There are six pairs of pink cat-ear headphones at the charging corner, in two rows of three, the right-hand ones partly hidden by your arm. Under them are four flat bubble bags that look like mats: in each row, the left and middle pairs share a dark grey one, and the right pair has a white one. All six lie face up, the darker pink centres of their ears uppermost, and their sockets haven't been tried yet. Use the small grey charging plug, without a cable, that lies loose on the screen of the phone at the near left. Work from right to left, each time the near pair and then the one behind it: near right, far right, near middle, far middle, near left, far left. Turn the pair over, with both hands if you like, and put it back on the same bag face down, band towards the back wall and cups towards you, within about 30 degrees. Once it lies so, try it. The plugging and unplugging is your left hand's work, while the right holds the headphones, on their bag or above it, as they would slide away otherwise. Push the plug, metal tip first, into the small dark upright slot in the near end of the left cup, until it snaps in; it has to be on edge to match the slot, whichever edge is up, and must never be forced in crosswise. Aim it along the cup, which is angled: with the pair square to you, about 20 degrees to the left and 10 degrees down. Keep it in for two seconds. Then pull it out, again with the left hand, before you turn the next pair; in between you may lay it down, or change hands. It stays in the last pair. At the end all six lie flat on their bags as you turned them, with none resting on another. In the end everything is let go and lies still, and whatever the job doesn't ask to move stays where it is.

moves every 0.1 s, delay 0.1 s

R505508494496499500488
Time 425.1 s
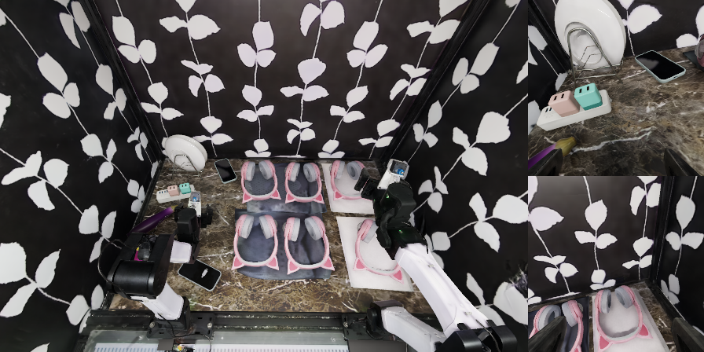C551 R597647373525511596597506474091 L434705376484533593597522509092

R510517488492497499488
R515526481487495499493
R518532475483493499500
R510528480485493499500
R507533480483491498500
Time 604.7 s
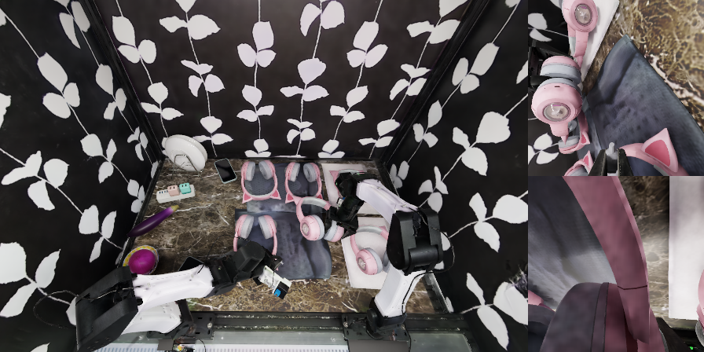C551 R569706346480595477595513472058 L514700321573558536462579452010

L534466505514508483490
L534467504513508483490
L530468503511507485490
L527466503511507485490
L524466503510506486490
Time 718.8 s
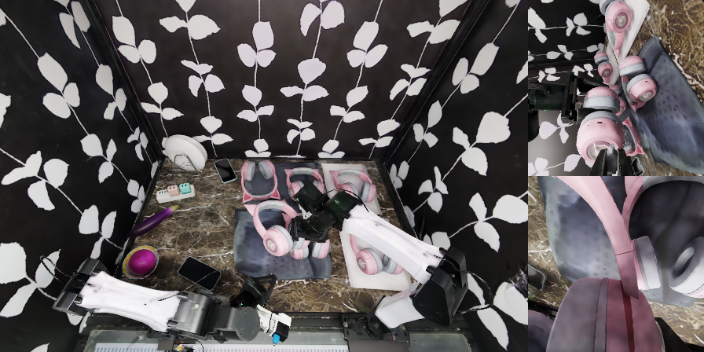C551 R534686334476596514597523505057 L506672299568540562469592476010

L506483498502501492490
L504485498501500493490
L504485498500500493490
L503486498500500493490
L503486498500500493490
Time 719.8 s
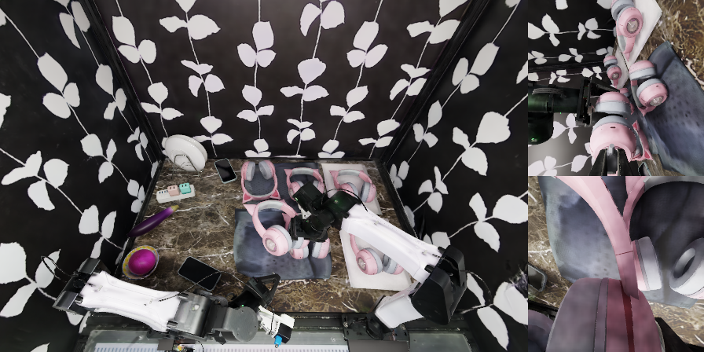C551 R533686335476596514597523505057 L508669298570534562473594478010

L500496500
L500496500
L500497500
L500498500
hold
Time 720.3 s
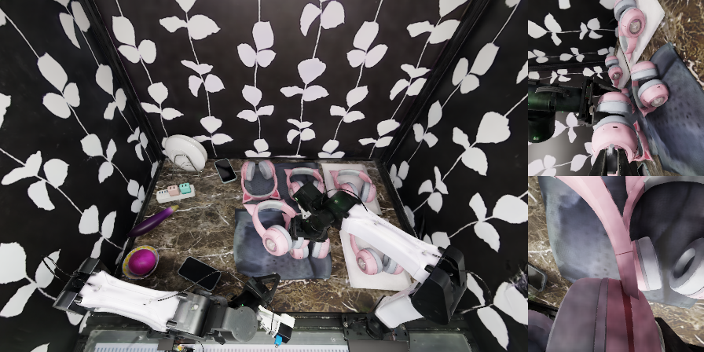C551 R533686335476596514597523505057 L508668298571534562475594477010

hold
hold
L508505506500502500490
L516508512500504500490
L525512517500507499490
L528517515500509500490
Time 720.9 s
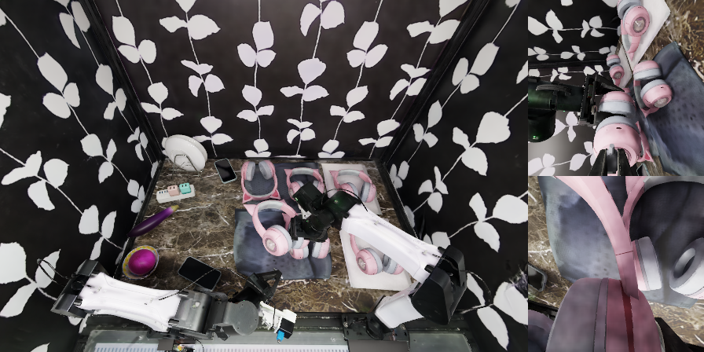C551 R533686335476596514597523505057 L510668301570533563477594476010

L526517508500511500490
L524513505500511499490
L520511504500511498490
L517511504500509499490
L514512503500508500490
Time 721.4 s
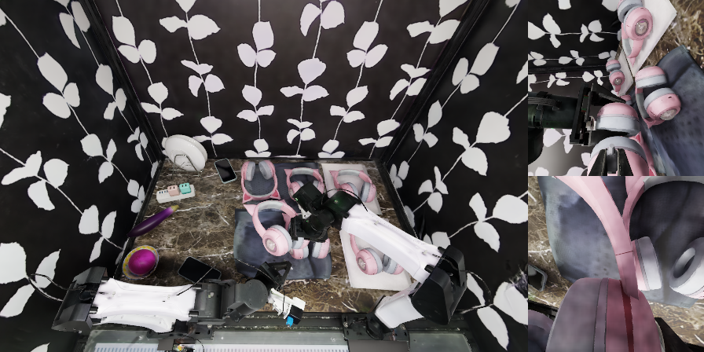C551 R533686335476596513597523505057 L517671308573533559477594477010

L511510499500507500490
L507510501500506501490
L503509502500505501490
L501511505500505502490
L500512505501504502490
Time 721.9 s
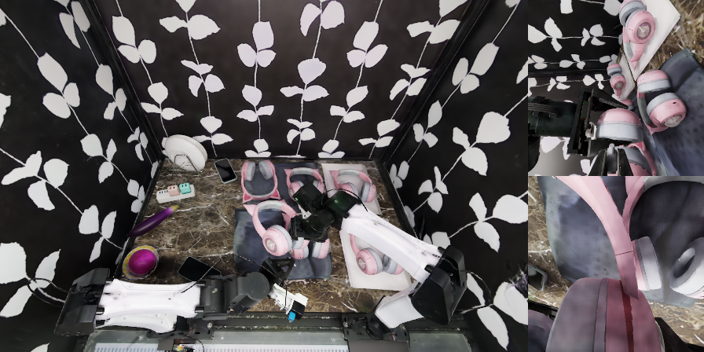C551 R533686335476596513597523505057 L519672310576532557477595477010

L500512504501505502490
L501511501501505502490
L501510499500504501490
L501510497500504501490
L501510497500503501490
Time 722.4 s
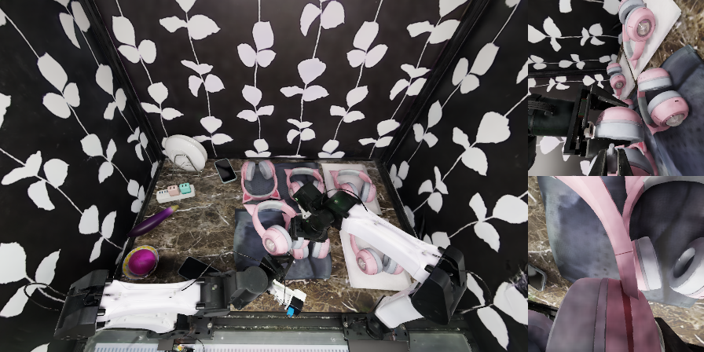C551 R533686335476596513597523505057 L519672312576532556477595477010

L501510497500503502490
L500509498500503502490
L500508498500503502490
L500506499
L501502499
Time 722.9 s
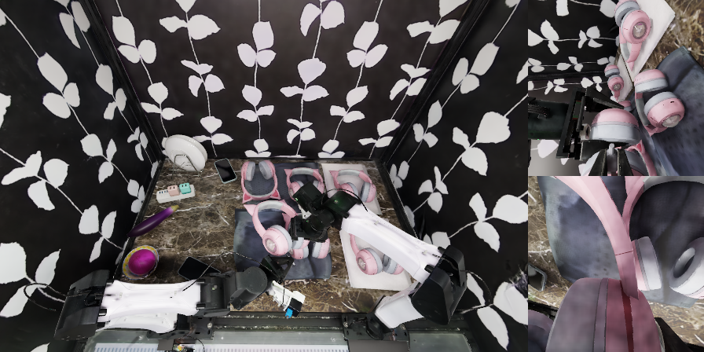C551 R533686335476596513597523505057 L519675312577533554475594477010

hold
hold
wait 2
L499501502501498500490
L497501503501497501490
L496501505501496501490
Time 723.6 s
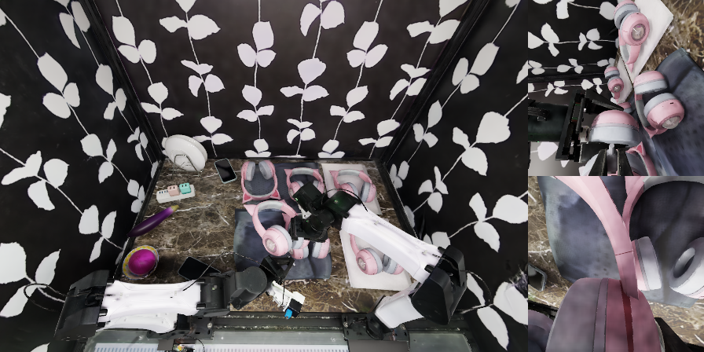C551 R533686335476596513597523505057 L519675312578533554475594478010

L495502506502495501490
L494502507502494502490
L493502507502494502490
L493502507502494502490
L493502508502494502490
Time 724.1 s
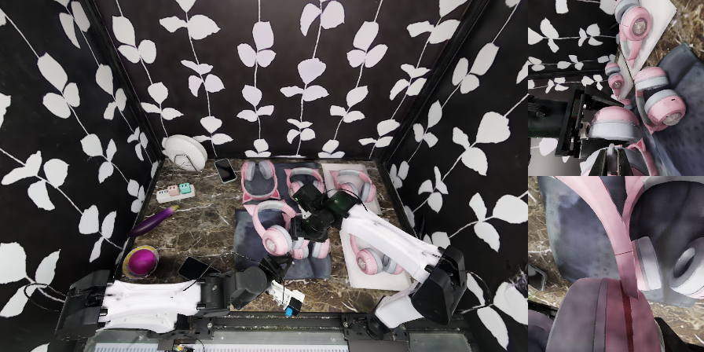C551 R533686335476596513597523505057 L518674313576533556475594478010

L493502507502494502490
L494503505501495502490
L495502505501496502490
L495502504501496502490
L495502504501496502490
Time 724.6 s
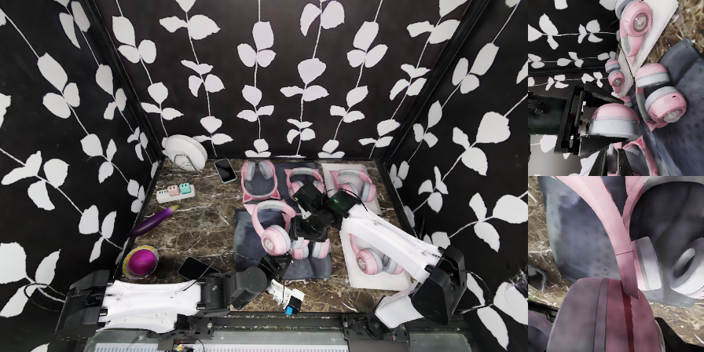C551 R533686335476596514597523505058 L518675313575533558475595479010

L495502504501496502490
L496502504501497502490
L497501503501497501490
L498500502
L499500501
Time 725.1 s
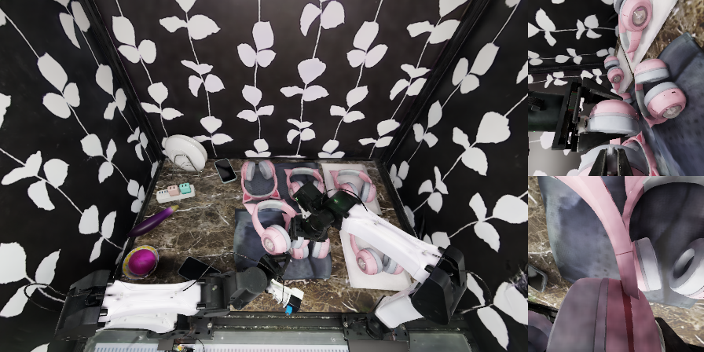C551 R533686335476596514597523504058 L517675314573533560475594479010

hold
hold
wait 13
R502502494498498499490 L492500505
R504503490496497499490 L485500509
R504503490496497498490 L484500509
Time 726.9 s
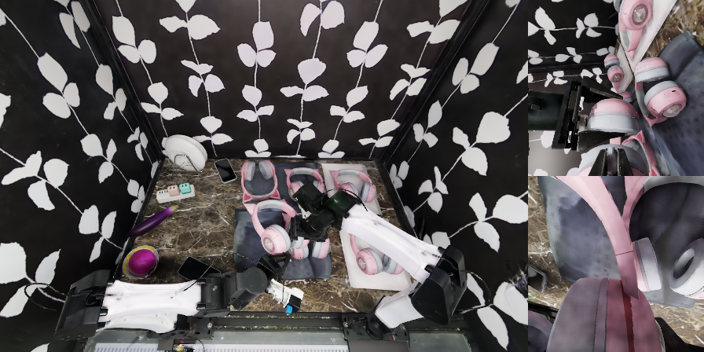C551 R533686335476596515597524504058 L516675315573533560475594479010

R505504486495496498490 L481500510
R506505481493495497490 L481502511500498502490
R507505479492494496490 L481502512501497503490
R507505479493494497490 L484502510501497502490
R507505480493494496490 L484502510501497502490
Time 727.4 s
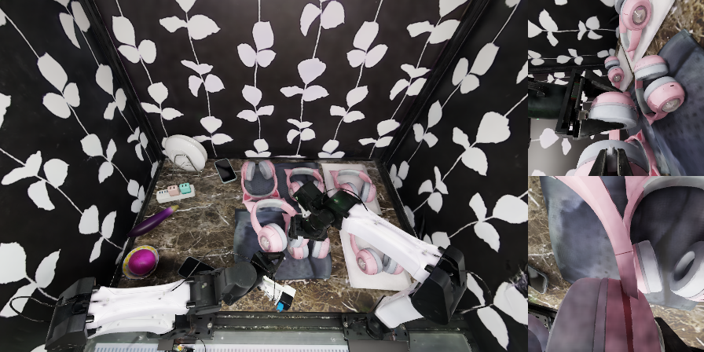C551 R533686336476596515597524504057 L512674315575533557475594478010

R508506480493494496490 L483501510501498501490
R508506481493494496490 L482501510500499501490
R509506481493494496490 L482500510500499501490
R509506481493494495490 L483501510500499501490
R509506480493494495490 L486502510
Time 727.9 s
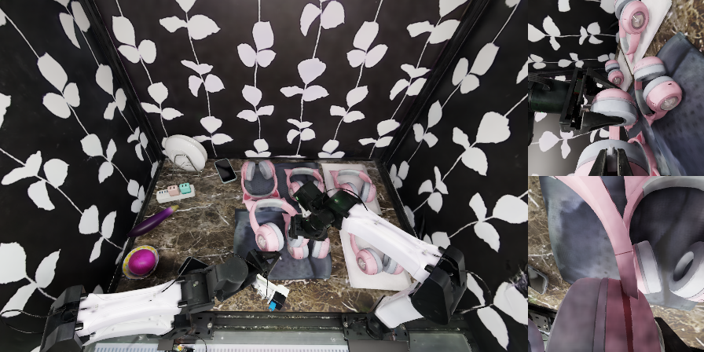C551 R533686336476596515597524504057 L509673315578533553475594478010

R509506480493494496490 L488503510501497502490
R508506480493494496490 L491503510502496502490
R508506480493494496490 L491503510502495502490
R508506480493494496490 L491503510502495502490
R508506480493494496490 L491503510501495502490
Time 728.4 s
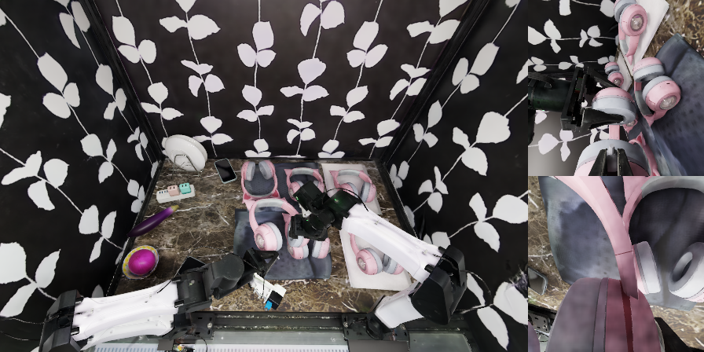C551 R533686336476596516597523504057 L508673315579533551475594478010

R508506480493494496490 L491503510501495501490
R508506480493494496490 L491503510501494501490
R508506480493494496490 L491502510502494501490
R508506480493494496490 L491503510502494501490
R508506480493494496490 L491503510501494501490
R508506480493494496490 L491503510501494501490
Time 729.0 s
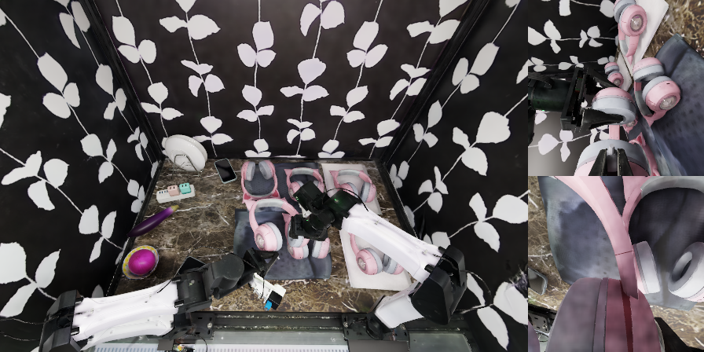C551 R534686336477596516597523504057 L508673315579533551475594478010

R508506480493494496490 L491503510502494501490
R507506480493494496490 L491503510502494501490
R507506480493494496490 L491503510502494501490
R507506480493494496490 L491502510501494501490
R507506480493494496490 L491502510501494501490
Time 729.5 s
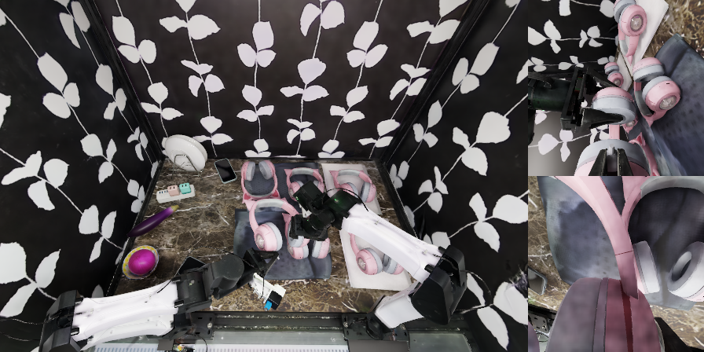C551 R534686336477596516597523504057 L508673315579533551475594478010

R507506480493494496490 L491502510502494501490
R507506480493494496490 L491502510502494501490
R507506480493494496490 L491502510501494501490
R507506480493494496490 L491502510502494501490
R507506480493494496490 L491502510502494501490
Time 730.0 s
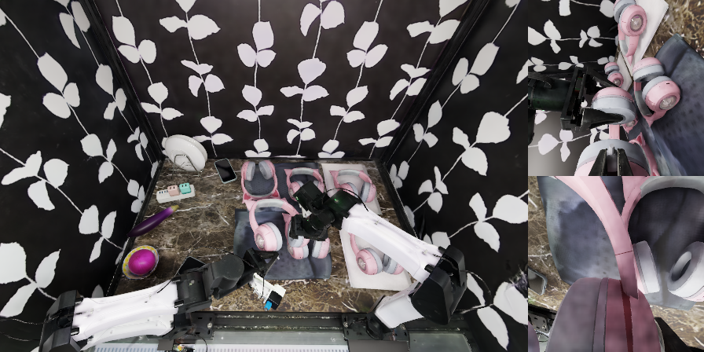C551 R534686336477596515597523504057 L508673315579533551475594478010

R507506480493494496490 L491502510502494501490
R507506480493494496490 L491502510501494501490
R507506480493494496490 L491502510501494501490
R507506480493494496490 L491502510502494501490
R507506480493494496490 L491502510502494501490
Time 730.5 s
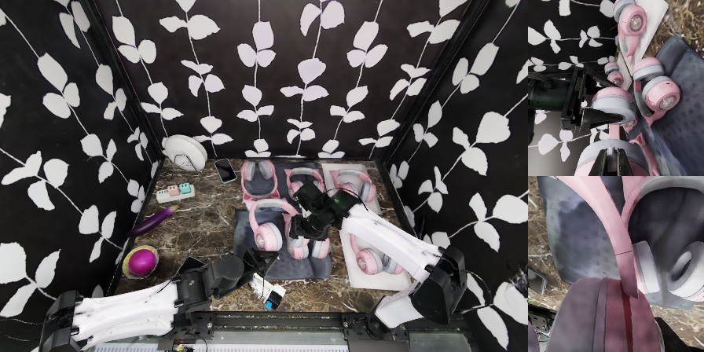C551 R534686336477596515597523504057 L508673315579533551475594478010

R507506480493494496490 L491502510502494501490
R503503488496496499490 L502504508502493502490
R498501497499499501490 L512506505503491502490
R498501497 L521505503503489502490
R498501496 L525504503503489501490
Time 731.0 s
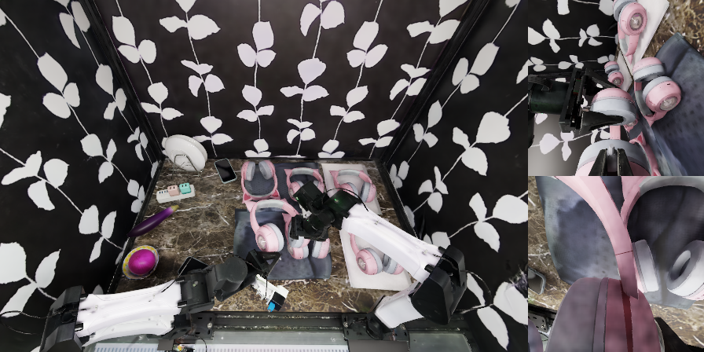C551 R534686335478596515597522504057 L512674315577534555473594480010

R499500497 L520499496501493498490
R498500498 L515498489499499497490
R498499499 L515496482497504496490
R498499501 L519495476496508496490
R498499503 L518495479496509496490
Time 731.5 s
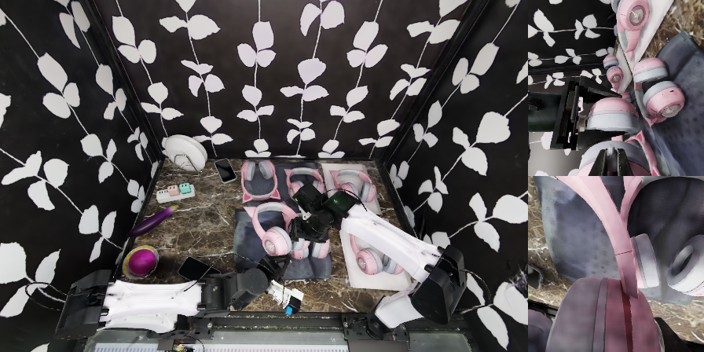C551 R534686334478597512597522506057 L517676314572533560473594480010

R498498506502502502490 L515494482496509496490
R498496508503503502490 L504493486493505497490
R498496509504503502490 L496493488489502498490
R498496508504503502490 L485494490484497500490
R499497507503503501490 L476496491481494502490
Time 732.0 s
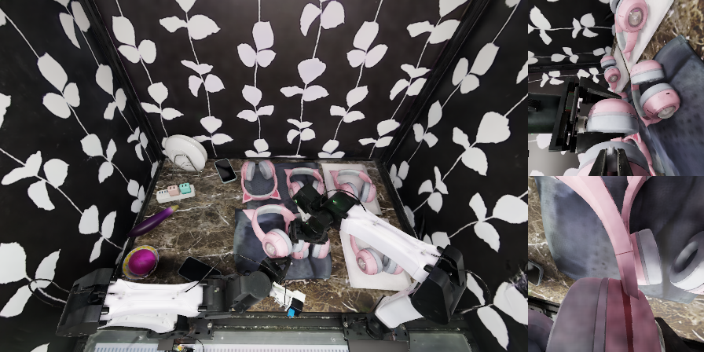C551 R533687333477597511597523507058 L516675312570537561474593473010

R500497505502502501490 L469499493478491503490
R502498504 L464503494476489504490
R502498503 L460510495475487506490
R503499501 L458518495473487507490
R504499499 L454528496473486509490
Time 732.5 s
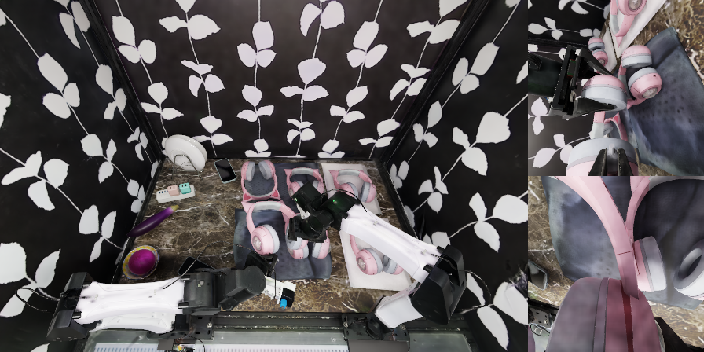C551 R532686335475596514597524505057 L505671313559550563481584450010

R503499497 L451536495472486512490
R501499496 L448543493470486514490
R500499494 L444550491469487517490
R498499493497498502490 L440557488467487520490
R495498492497498503490 L448557484472492522490
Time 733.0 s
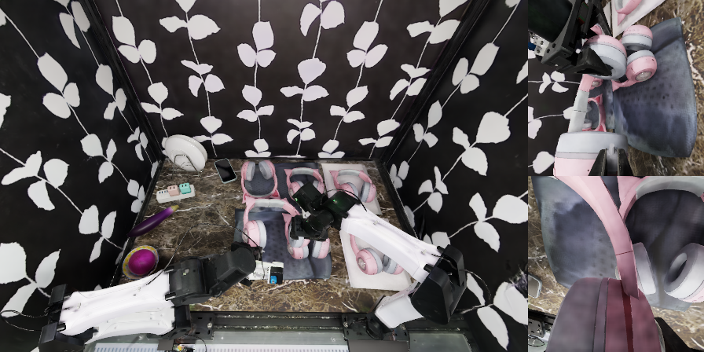C551 R535687336480597517598520503058 L496670317553559561497573431010

R492497493497497504490 L456555479477496523490
R491496494497497505490 L449560479474495525490
R490496496498497505490 L449559480476495526490
R489495497499498506490 L450558480478496526490
R488494496499497507490 L455557476481498527490
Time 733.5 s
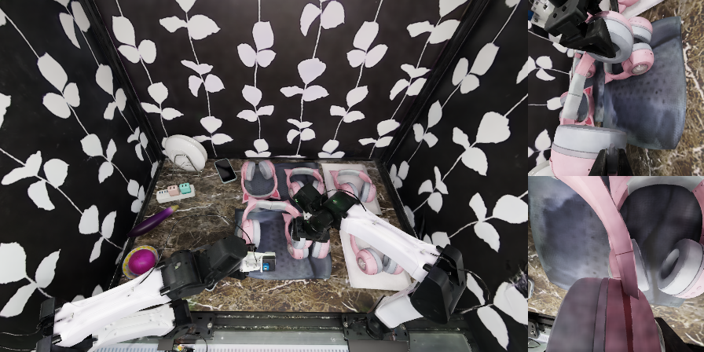C551 R537688335483597515599517503058 L492671318552564557504564423010

R487494496499497507490 L455556476482498527490
R487494496499497507490 L455556477482498527490
R487493496499497507490 L455555477482498527490
R487493497499497507490 L455555477482498527490
R488493497499498507490 L455555478483497527490
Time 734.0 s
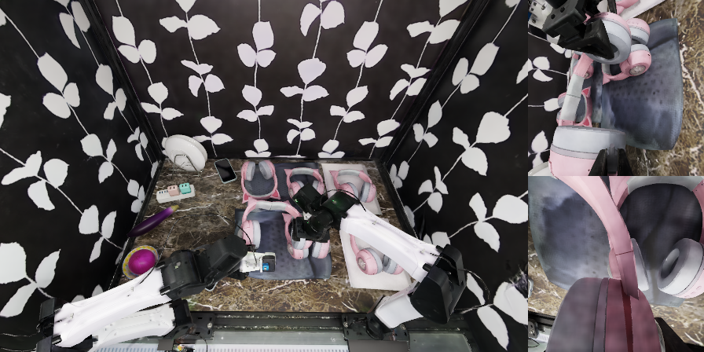C551 R537688335483597515599516503058 L492671318552565555504563422010

R487493497499498507490 L455555478483497527490
R487493497499498507490 L454555478483497527490
R488493497499498507490 L454555478483497527490
R488493497499498507490 L455555478483498527490
R487493497499498507490 L455555478483498527490
R500500500500500500490 L500500500500500500490
hold
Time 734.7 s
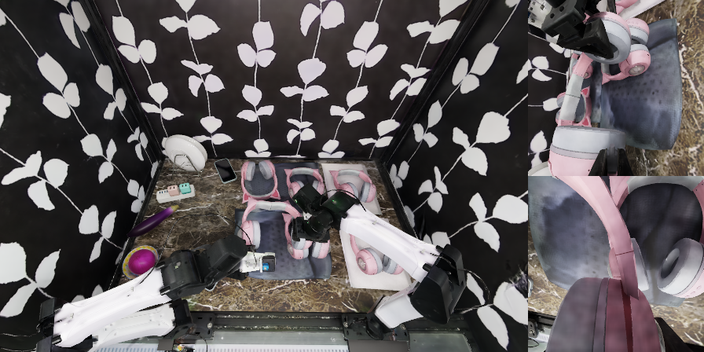C551 R536688335483597515599516503058 L492671318552565555504563422010

L498502500
R503501498 L494507498498499504490
R504501497500498497490 L492510497497499505490
R503501496500498497490 L490511497497499506490
R504501496500498497490 L490510497497499506490
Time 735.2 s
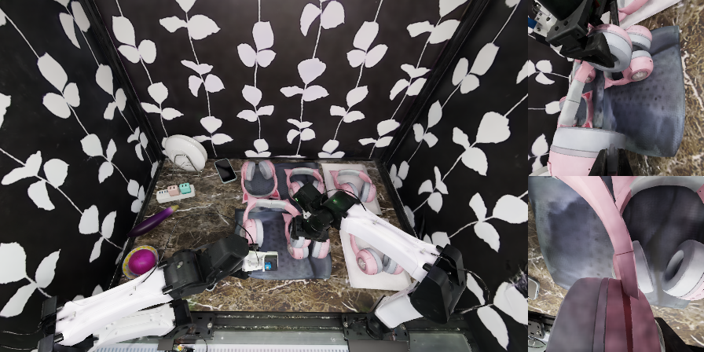C551 R535687336481597516598519501058 L494670318554563555505563423010

R503501497500498497490 L490510497497499506490
R503501498500498497490 L491509498498499505490
R503501499 L492508498498499504490
L494506499498499503490
L495505499
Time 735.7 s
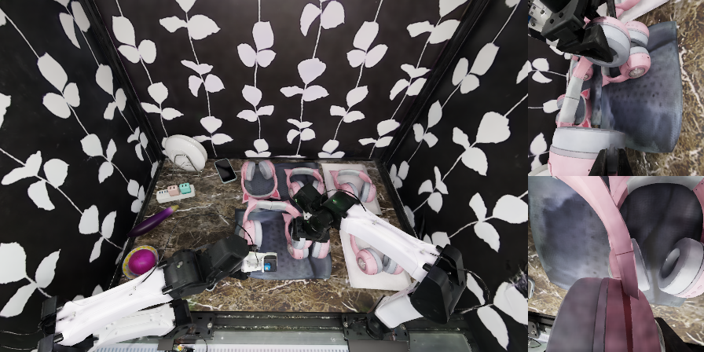C551 R537688335483597515599516503058 L493672318552565555503562422010

L496504500
L497503500
L497503500
L504503498
L510504495
L519505493
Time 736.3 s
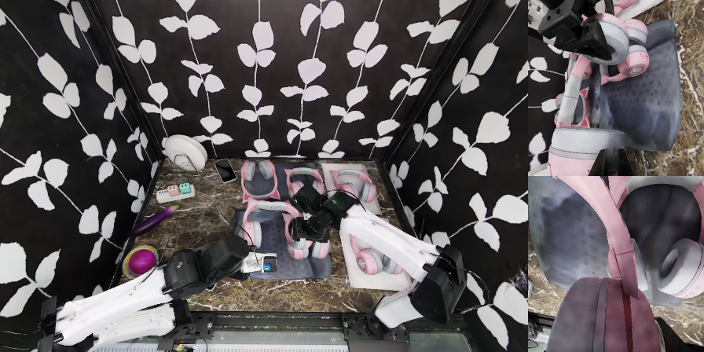C551 R537688335484598515599516504058 L493672317552566554503562422010

L523503494
L526503496
R499499502 L528503497
R497499501 L529504497
R497499500 L530504498
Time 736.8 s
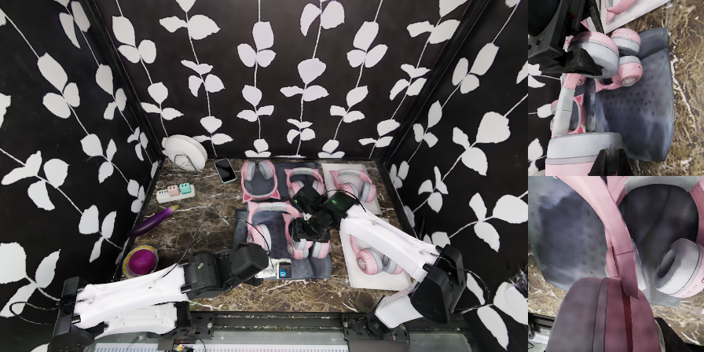C551 R537688335485598515599515504058 L502674314550568554501561421010

R497499500 L531504499
R497499500 L532505499
R496499500 L533507499
R496499499 L534507500
R496499499 L534506497
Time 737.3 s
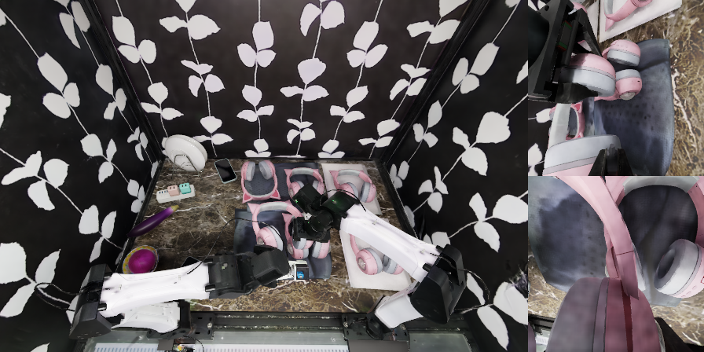C551 R537688336485598516599515503058 L513676314548568555502562422010

R497500498 L534505494
R498500498 L526504493500502497490
L522501488499502497490
L520500484498503497490
L520499482498503497490
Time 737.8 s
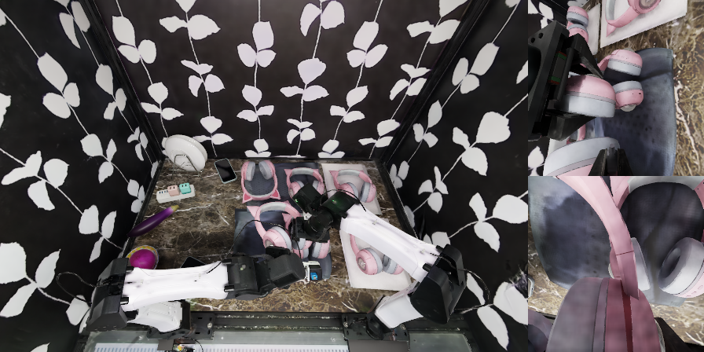C551 R536688335482597514598517503058 L519677314547567558503564423010

R502500503 L519499482497503496490
R502500505 L519498481497504495490
R501499506503501499490 L520498480496505495490
R501499506503501499490 L521497479495506494490
R501499506503501500490 L523497477495506494490
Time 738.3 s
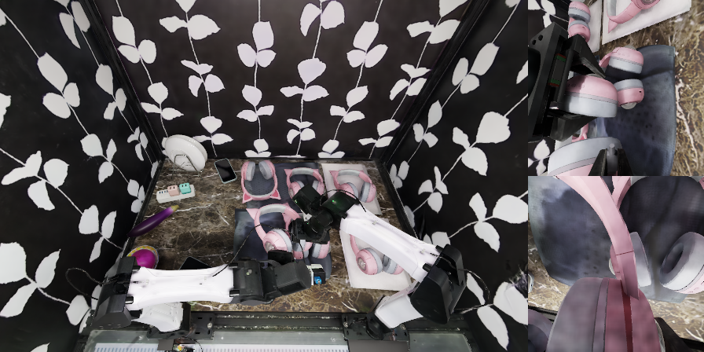C551 R536688334482598512598517504058 L519677312543567561503566425010

R501500505 L523495478495506493490
R503502502 L524491483496505491490
R503502501 L525487487497504489490
R503502500 L525486489497504488490
R503502499 L525486490497504488490
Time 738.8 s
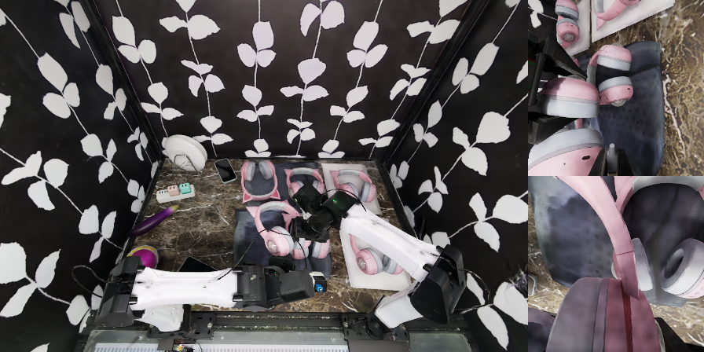C551 R536687335482597515598518504058 L519679308541571558499564423010

R502502499 L525486490497504488490
R502502498 L525486490498505488490
R502503498 L524487491498504489490
R501503498 L520489494498503490490
R501503498 L516491497498502492490
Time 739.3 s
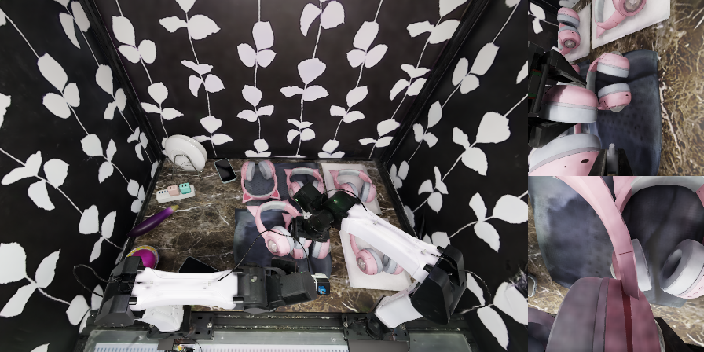C551 R536687335482597515598518504058 L522677307545570556500563422010

R501502499 L511494498499501494490
R501502499 L506496499500501496490
L503498500
hold
hold
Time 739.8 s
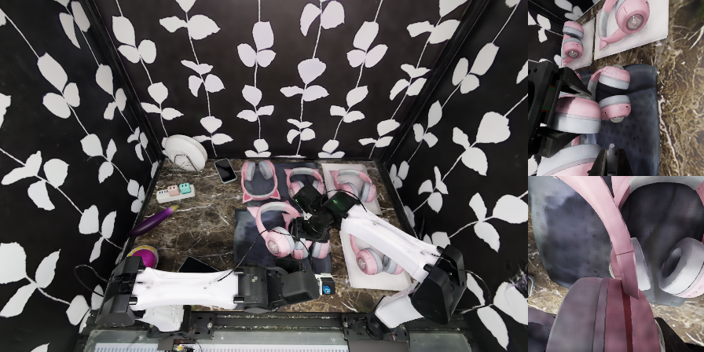C551 R536687335482597514598518504058 L526675306550567555503562421010

L498501500
L498502500
L497502500
L498502500
L498502500
L498502500
L498502501
L498502501
L498501501
L498501501
L498501501
L498501501
L498501501
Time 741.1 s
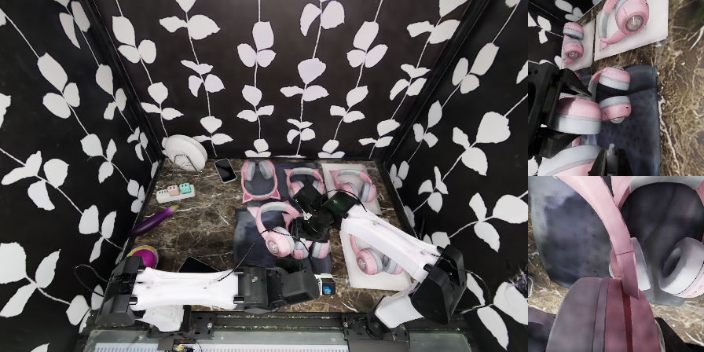C551 R536688335482597514598518503058 L526675306550567555503562422010

hold
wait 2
L484502500496499503490
L470505499493499506490
L458507497490499508490
L453507497488499508490
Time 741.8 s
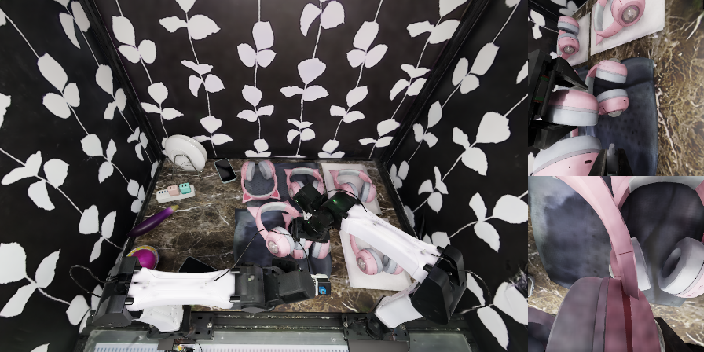C551 R536688335482597514598518503058 L521676306547570553500560420010

L453509495487499509490
L452513494486499510490
L452514493485500511490
L450515493485500512490
L463511492488501509490
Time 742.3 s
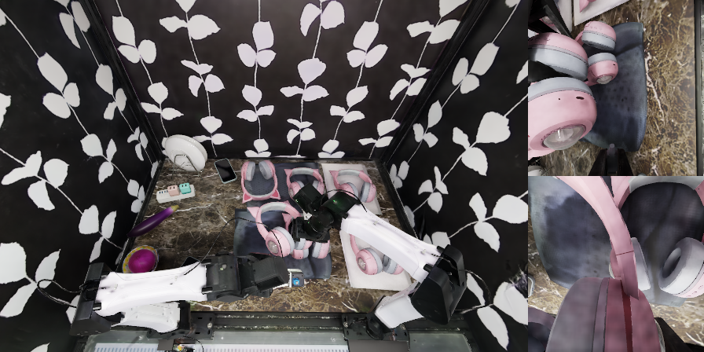C551 R536688335482597514598518503058 L503678306539581544498549413010

L464514492488502509490
L462516493488502510490
L456518496487501511490
L467513494489502508490
R494503499500502498490 L469516495489503508490
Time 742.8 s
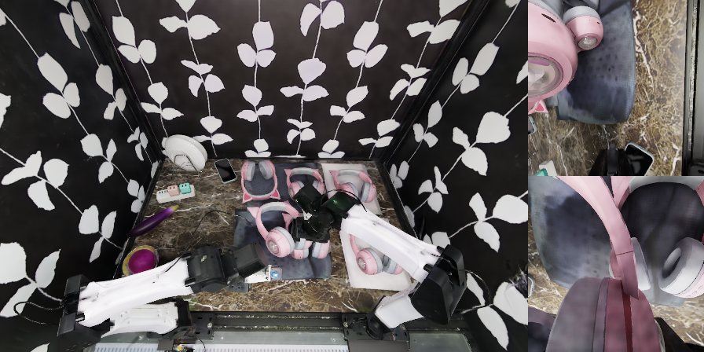C551 R536688335482597514598517504058 L487681307528589535496537407010

R489507498500504496490 L468521497489503508490
R484510498500506494490 L463526501488503509490
R485510499499506495490 L473519498490504506490
R482511502500509494490 L475519498490505505490
R479510502501511493490 L474521499489505505490
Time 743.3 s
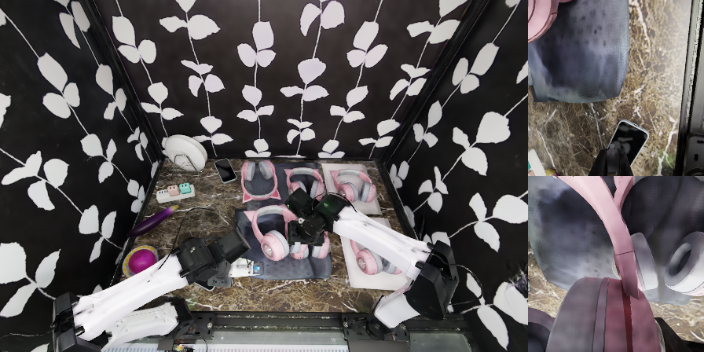C551 R533690333487598514599513502058 L474689309518595525495527404010

R474512502501512491490 L468525502488504506490
R480511500500510492490 L477519499490505504490
R483514499500512491490 L479519498490506504490
R484514498501514490490 L476521499490506504490
R479516499501515488490 L469526502488504506490
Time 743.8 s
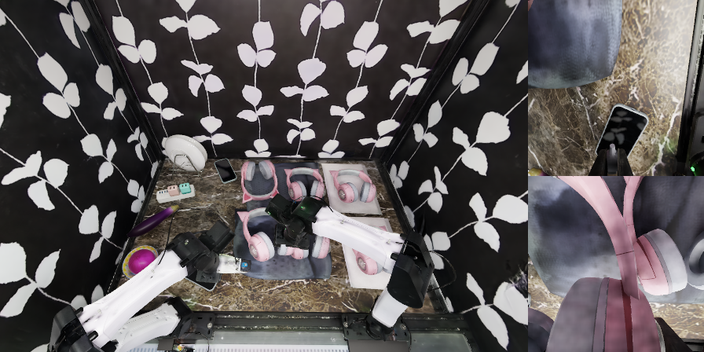C551 R524694333495599515600506493058 L462696312511598516494517402010

R484514498501511490490 L479520501490505504490
R488519497500511490490 L482521502491506503490
R492522497501511490490 L482523503492506502490
R490524498501511490490 L479525503492504502490
R492527497501508492490 L484526502493504501490
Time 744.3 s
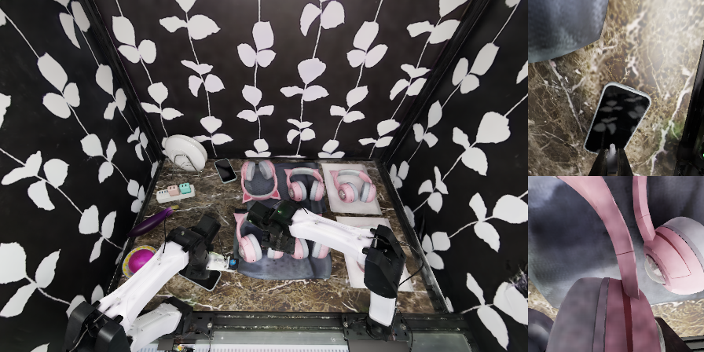C551 R516700331505599514598497482058 L450705314502600505494505400010

R497524497501506494490 L492524502495505500490
R500521500502505495490 L496522502497504500490
R502521500502504495490 L497518502497503500490
R503520499502503494490 L498512502
R504519498501502494490 L499510501
